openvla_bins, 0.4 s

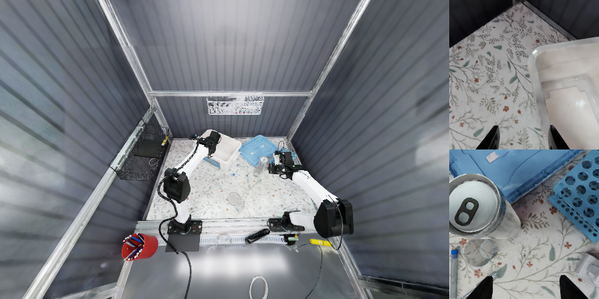R 335 131 875, -6 10 99, 100 3 6, 59. L -169 3 866, -49 2 87, 69 -59 41, 43. Camera 902, 0 -63 -77

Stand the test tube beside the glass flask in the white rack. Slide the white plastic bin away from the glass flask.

93 130 119 84 124 123 123 150 120 143 124 118 110 117
